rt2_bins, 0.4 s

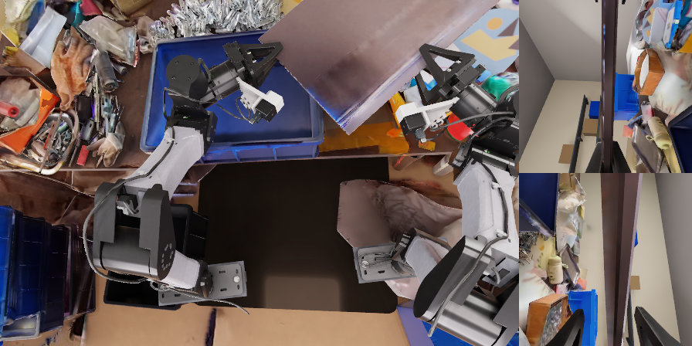R 338 -266 289, 84 54 3, -4 0 100, 50. L 407 -14 284, 37 -93 3, -1 -4 -100, 7. Camera 10 -3 873, 27 8 -96, -11 -99 -11

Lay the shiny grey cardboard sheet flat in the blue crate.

0 128 128 128 127 128 129 116 128 128 128 128 128 128 255
